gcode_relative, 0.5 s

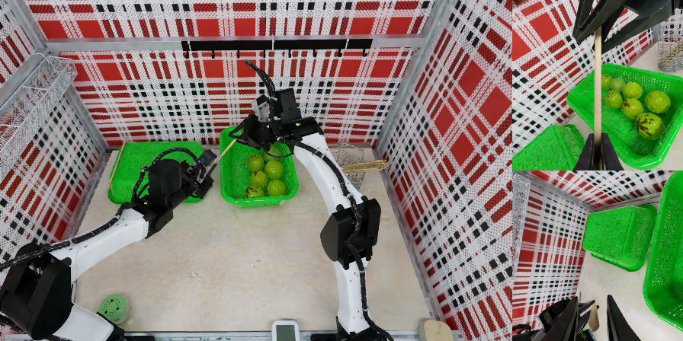R 484 -11 322, 37 80 -47, 22 -56 -80, 26. L 425 60 264, 82 -51 -25, -56 -73 -39, 6. Camera -125 -70 903, 64 0 -77, -1 -100 -1

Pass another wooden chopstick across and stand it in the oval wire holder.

T1 G91 G1 X0.4 Y-0.3 Z0.3 A0.2 B-0.1 C-0.4 S0.0
T2 G91 G1 X0.4 Y0.6 Z0.9 A0.1 B-0.4 C0.2 S0.0
